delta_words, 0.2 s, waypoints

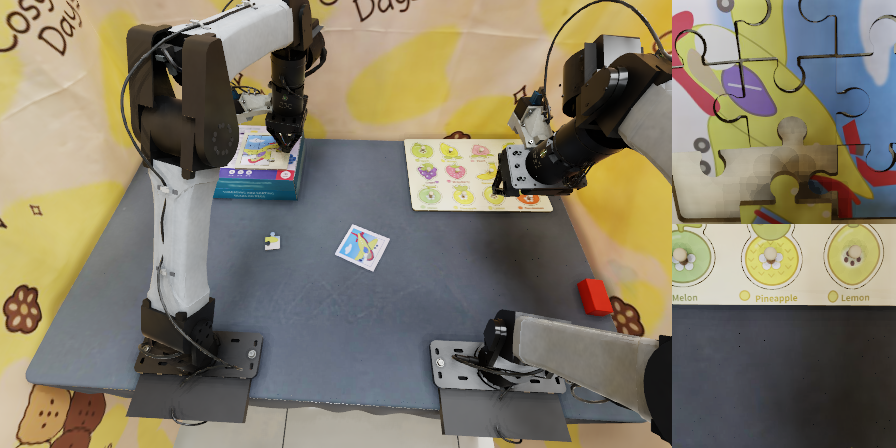R 285 400 327, 0 94 33, 100 0 1, 46. L -110 456 501, -15 99 -3, 10 5 99, 28. Camera 558, -1 84 54, 100 1 0

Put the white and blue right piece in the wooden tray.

R right 0 tipaway 0 open 1 L left 7 up 4 away 5 tipaway 1 ccw 1 close 11
